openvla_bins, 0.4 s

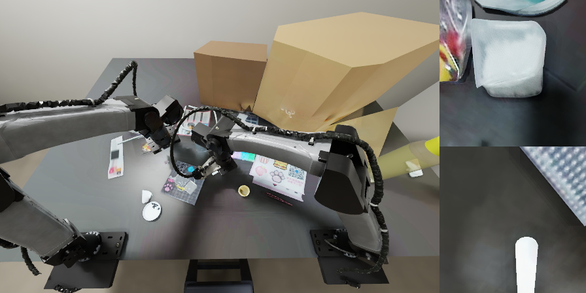R 11 89 557, 1 50 86, -50 -75 44, 8. L -215 -5 565, -14 29 95, 84 -47 27, 61. Camera 541, 1 -50 -87

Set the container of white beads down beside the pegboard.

151 143 104 132 107 104 6 119 120 150 106 135 103 168
